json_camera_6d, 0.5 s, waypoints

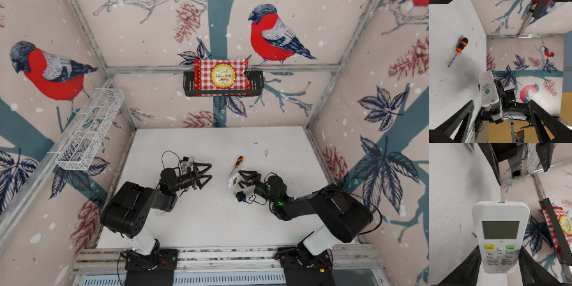R 118 158 856, -74 -37 57, 4 -86 -51, 55. L -23 128 814, 91 -31 26, 0 -65 -76, 88. Camera 875, 0 -64 -77
{"right": {"position": [0.118, 0.158, 0.856], "rotation": [-0.674, 0.350, -0.651, 0.041, -0.862, -0.505], "gripper": 0.055}, "left": {"position": [-0.023, 0.128, 0.814], "rotation": [-0.405, -0.696, 0.593, -0.002, -0.648, -0.762], "gripper": 0.088}}

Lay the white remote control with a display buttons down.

{"right": {"position": [0.062, 0.122, 0.822], "rotation": [-0.447, 0.690, -0.570, -0.015, -0.642, -0.766], "gripper": 0.040}, "left": {"position": [-0.015, 0.131, 0.812], "rotation": [-0.405, -0.696, 0.593, 0.001, -0.649, -0.761], "gripper": 0.087}}
